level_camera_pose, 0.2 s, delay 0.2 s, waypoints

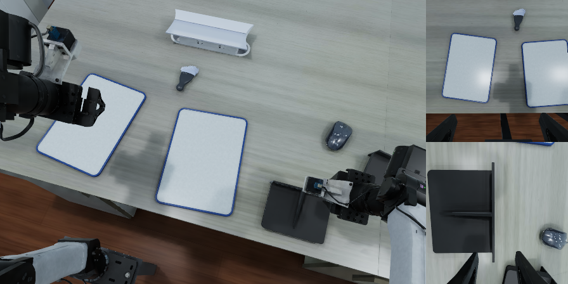R 268 676 167, -27 91 33, 25 -26 93, 44. L -261 500 301, 11 89 45, 97 1 -26, 95. Camera 807, 0 92 40, 100 0 0
R567669292473591533525474593044 L435625325511589545597501474095

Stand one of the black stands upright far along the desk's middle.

R565674293474591532526474593043
